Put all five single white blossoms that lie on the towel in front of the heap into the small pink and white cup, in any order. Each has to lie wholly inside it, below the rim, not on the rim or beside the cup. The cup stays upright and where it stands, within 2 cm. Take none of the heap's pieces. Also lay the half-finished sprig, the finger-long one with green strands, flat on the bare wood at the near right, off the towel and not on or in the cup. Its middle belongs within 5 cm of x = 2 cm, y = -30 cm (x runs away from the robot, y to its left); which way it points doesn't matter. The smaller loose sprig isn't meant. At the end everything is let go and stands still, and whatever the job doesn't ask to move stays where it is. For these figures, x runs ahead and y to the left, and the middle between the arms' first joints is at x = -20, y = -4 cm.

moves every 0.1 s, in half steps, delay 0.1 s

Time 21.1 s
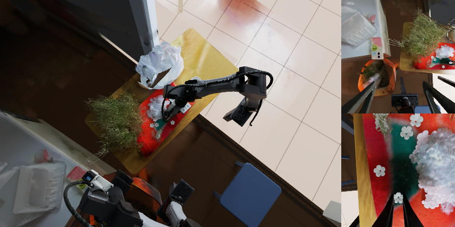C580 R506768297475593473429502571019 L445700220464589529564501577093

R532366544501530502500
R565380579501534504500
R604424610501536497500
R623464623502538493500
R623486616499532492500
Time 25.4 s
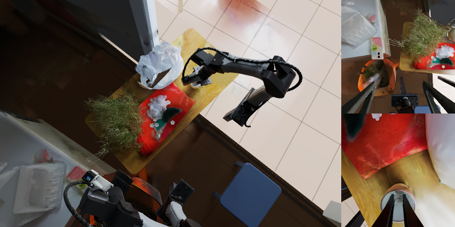C580 R531764334467593485462501592019 L445700220464589529564501577093

hold
R500498500499498498514
R500498500499500498507
R500496500
R501496502
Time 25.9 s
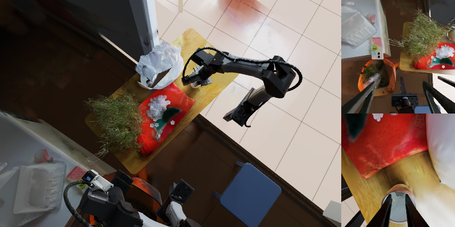C580 R531764333466593485461501592027 L445700220464589529564501577093

R499476503500496500500
R497456503500490500500
R484424491500482500500
R473398476502476499500
R458416428499468498500
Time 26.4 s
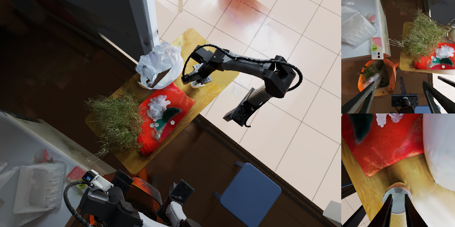C580 R529757334467593484457501590026 L445700220464589529564501577093

R453446381499462496500
R451482352497460492500
R449494351497464491500
R440494362500470494500
R432490369501472497500
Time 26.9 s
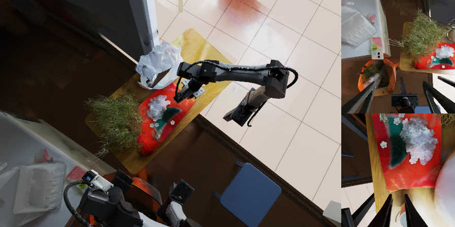C580 R518750309474593474432502573026 L445700220464589529564501577093

R432496375502474499500
R432506382504474501500
R446528411504484501500
R456542439505494502500
R467544471505502502500
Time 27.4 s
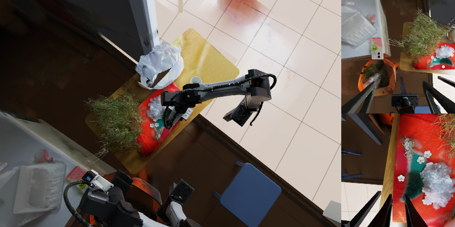C580 R507754284482593467417504556026 L445700220464589529564501577093

R471540489506506504500
R478536499506506504500
R485532499506504504500
R489526498505504502500
R489520499505504502500
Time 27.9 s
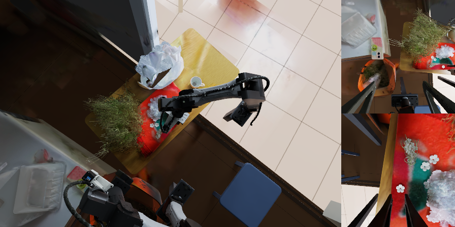C580 R504761281482593467418504557026 L445700220464589529564501577093

R491514499505504502500
R494510500505504502500
R496506499504504501500
R496506499506504500500
R496504499506502500500
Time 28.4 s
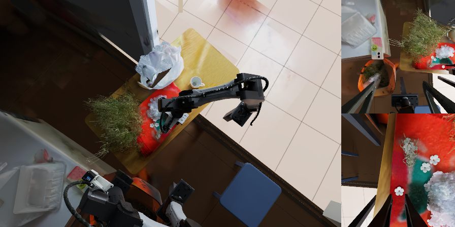C580 R503763281480592467418503557026 L445700220464589529564501577093

R496504501506502500500
R496504501504502501500
R496504501504502501500
R496504501506502500500
R496504501506502500500
R496504501506502500500
R496504501506502500500
R496504501
R496502501
hold
R496496501
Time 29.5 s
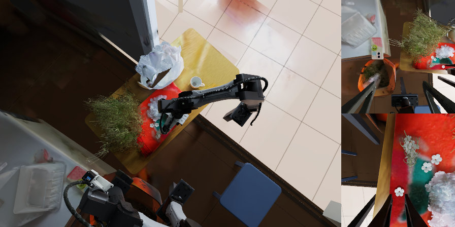C580 R503764281481593469418502557026 L445700220464589529564501577093

R496496499
R496496499
R496508501498502501509
R497522503498502501509
R499530503498502501506
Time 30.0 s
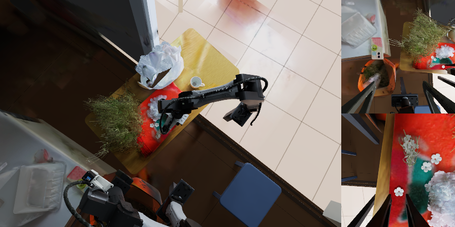C580 R503764282480593470418501557032 L445700220464589529564501577093

R501532504
R499524504
R497516503
R497508503
R497508503
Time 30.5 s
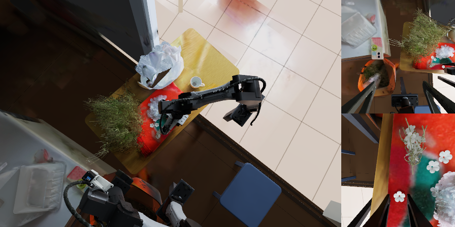C580 R503769282481594470418502557035 L445700220464589529564501577093

R497506503
R498506501
R499506503
R499506503
R499506503
R499506503
R499506503
R499506503
R499506503
R499506503
R499506503
R498504501
hold
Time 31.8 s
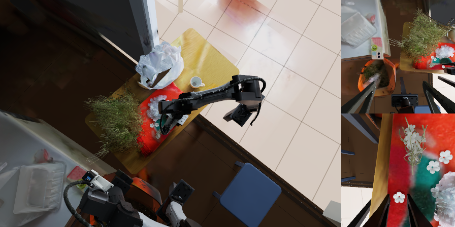C580 R503769282480593470418501557035 L445700220464589529564501577093

hold
hold
hold
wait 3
R501504502
R503506501502500499495
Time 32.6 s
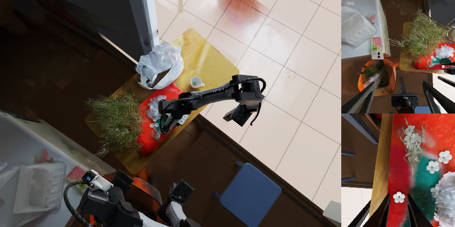C580 R503769281480593469418501557035 L445700220464589529564501577093

R503506501502500499495
R503506501502500499495
R505506502502500499495
R505506502501500497495
R507506502503500497495
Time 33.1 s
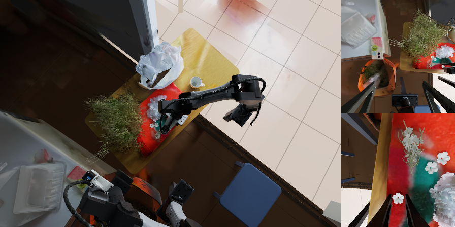C580 R502769281479593469418501558028 L445700220464589529564501577093

R507506502503500497495
R509506501503500497495
R510508503502500495495
R511508502502500495495
R511508502502500495495
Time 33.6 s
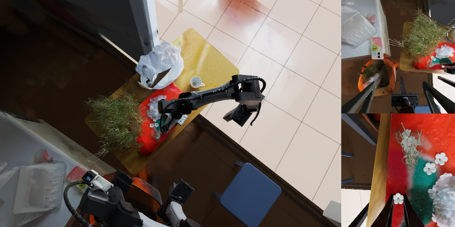C580 R502769281478592468418500558020 L445700220464589529564501577093

R511508502504498494495
R511486502504504494495
R510464503504508494495
R508424506504518494508
R505386509502524495500
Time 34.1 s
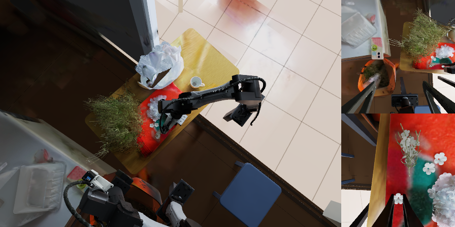C580 R502768281478593469420501560019 L445700220464589529564501577093

R524370538504530499500
R547364568503532503500
R577396600503534503500
R595434622504536499500
R606466624504534494500
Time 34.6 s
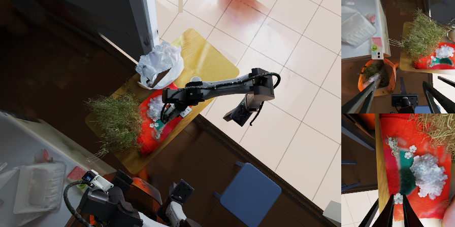C580 R506751292472592473433501574019 L445700220464589529564501577093

R602474619504530494500
R597470615504528499500
R594466614505524502500
R586474603503520503500
R578484592503516501500
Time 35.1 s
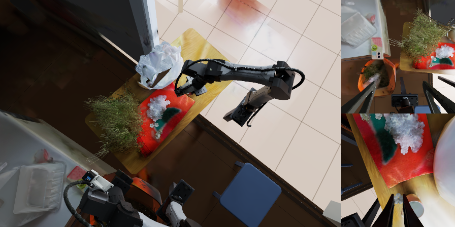C580 R524750320469593483456502590019 L445700220464589529564501577093

R554502564
R533514541499496503500
R513516519499490504500
R498518507499490504500
R490514501500490506500
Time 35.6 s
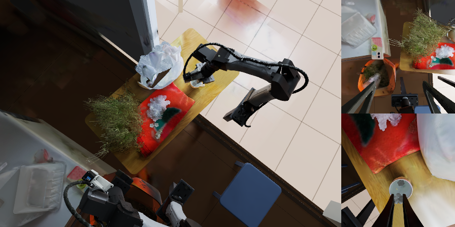C580 R533754333469594486465502594019 L445700220464589529564501577093

R489508499500492506500
R489500499500494506500
R490498497502494506500
R494492496501494504500
R500490494499494504500
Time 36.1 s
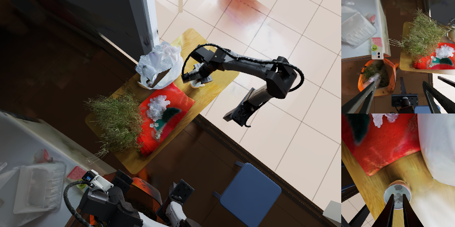C580 R531758335468594486464502593019 L445700220464589529564501577093

R502488493499494503500
R501486491499494503500
R501486491
R503486490
R501486491
R501486491
R501486491
R501486491
R501486491
R502486493
R502486495
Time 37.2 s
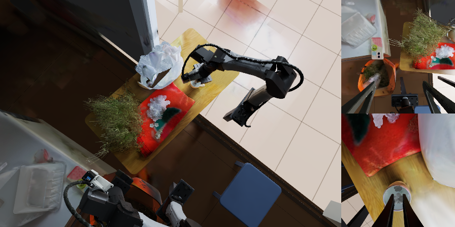C580 R531758334467593485463502593019 L445700220464589529564501577093

R503486497
R501486497
R499486498
R499486498
R499486498
R500486500
R500486500
R500486500
R499486498
R499502498
R500518500
R500526500
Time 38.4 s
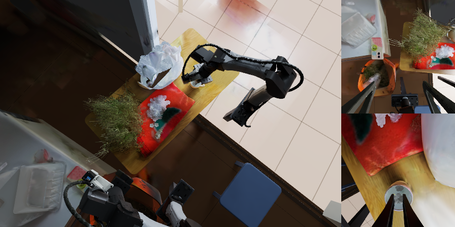C580 R531759334468593484462503592019 L445700220464589529564501577093

R500530500
R494524502
R492520503
R494516502
R498512501
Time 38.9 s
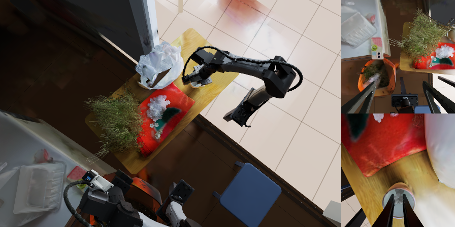C580 R531762334467593485462502592019 L445700220464589529564501577093

R500508500
R500508500
R502508499
R502508499
R502508499
R501508497
R501508497
R501508497
R502508499
R502508499
R502508499
R501506497
R501506497
R502504499
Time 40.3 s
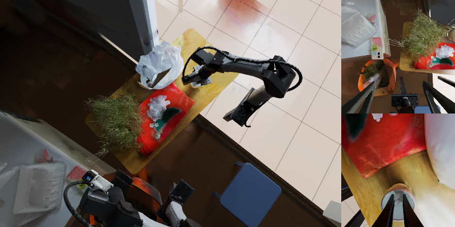C580 R531763334467593485461501592019 L445700220464589529564501577093

R500504500
hold
R499502498500500500514
R500500500500500500507
hold
R500498500
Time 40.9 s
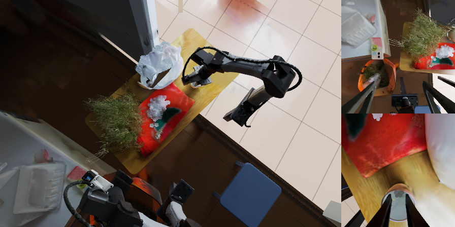C580 R531763334467593485461501592028 L445700220464589529564501577093

R498480501
R496464501
R484432495501502502500
R470404487
R444410454500502506500
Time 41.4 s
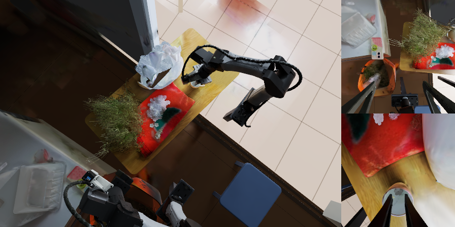C580 R530759334467593484461502592026 L445700220464589529564501577093

R426430420498504505500
R415462396496506501500
R409480396496512501500
R402492405498518501500
R393496410501520504500
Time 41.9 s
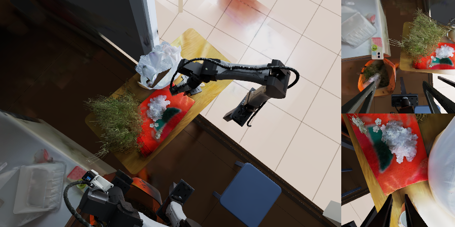C580 R514750315465591480456503590026 L445700220464589529564501577093

R385490413503520508500
R379484413504520511500
R378484411504520511500
R378484411502520512500
R387496416502518512500
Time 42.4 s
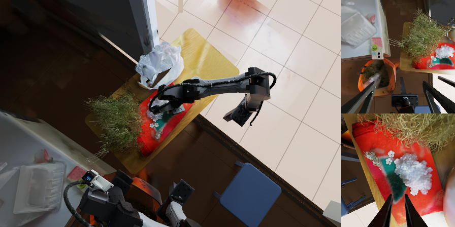C580 R494751293464591479458504590026 L445700220464589529564501577093

R395508424502518512500
R419528448503516509500
R436538467503516508500
R454536488504514507500
R460528499503512509500
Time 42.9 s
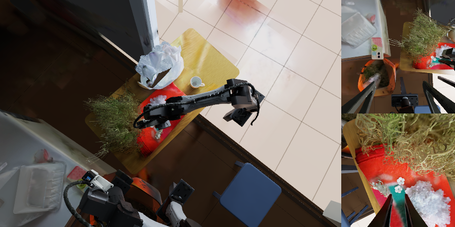C580 R480758278463591480461504592026 L445700220464589529564501577093

R464514500504508511500
R468508498505508513500
R475510500503506509500
R481514500504506507500
R486516503504506505500
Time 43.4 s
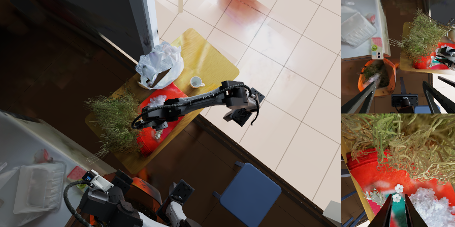C580 R477761278460590481463503593026 L445700220464589529564501577093

R490512501504506505500
R490510501504506505500
R488506502506506504500
R490504501506506504500
R490502501505506502500
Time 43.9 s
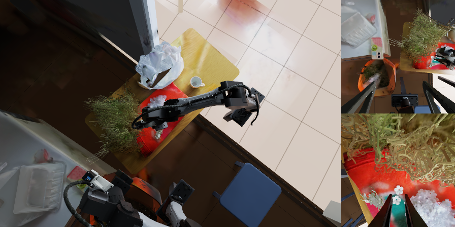C580 R476763278460590481463503593026 L445700220464589529564501577093

R490502501503506503500
R490502501503506503500
R491502503503506503500
R488502502503504503500
R490502501503504503500
R490502501503504503500
R488502502504504505500
R490516501503504503510
R492530501503504503510
R494540500505504502506
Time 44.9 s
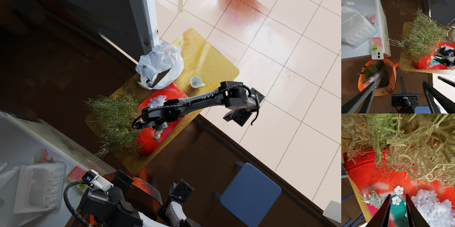C580 R476763278459589481463503593033 L445700220464589529564501577093

R496542499505504502500
R491530499504504505500
R487518500504506507500
R487510500504506507500
R489510499504506505500
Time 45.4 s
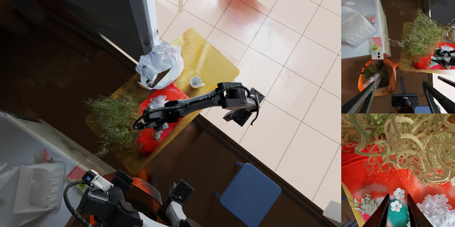C580 R477768278460590481463503593035 L445700220464589529564501577093

R490510501504504505500
R490508501503504503500
R492508501505504502500
R492508501505504502500
R492508501505504502500
R492508501505504502500
R492508501505504502500
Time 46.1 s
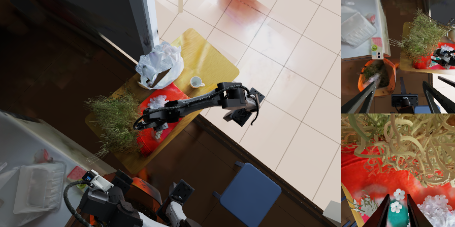C580 R477768278459589481463503593035 L445700220464589529564501577093

R492508501503504503500
R492508503
R494508502
R497508503
R499508503
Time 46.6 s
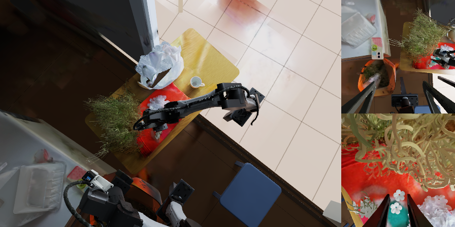C580 R476769277458589483464501593035 L445700220464589529564501577093

R499508503
R501508502
R501508502
R501508502
R501508502
R501508502
R501508502
R501508502
R501510502
R499512503
R501512502
R501510502
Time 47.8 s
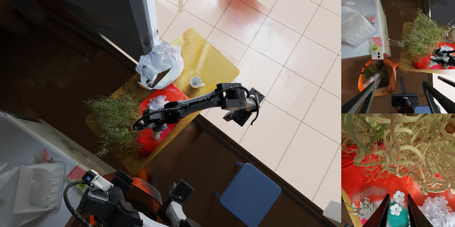C580 R475769277457589483464501593035 L445700220464589529564501577093

R501510504
R503510503
R503510503
R503510503
R503510503
R503510503
R503510503
R503510503
R503510503
R503510503
R503510503
R505510502501500497495
R505512502501500497495
R506512504501500496495
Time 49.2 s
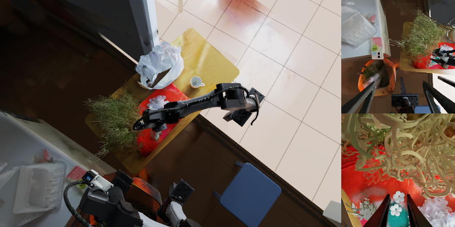C580 R475769277456588482464501593033 L445700220464589529564501577093

R508514504502500495495
R510512503502500495495
R510512503502500495495
R512512504502500493495
R512512504502500493495
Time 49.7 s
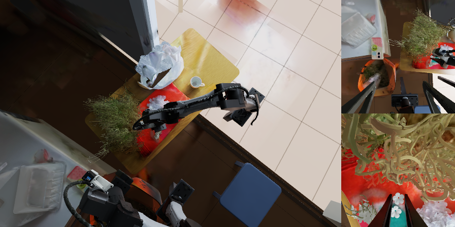C580 R474769277455588482464501593025 L445700220464589529564501577093

R514514504502500493495
R514512504502500493495
R515514506502500493495
R516514505501500491495
R514488504503500490495
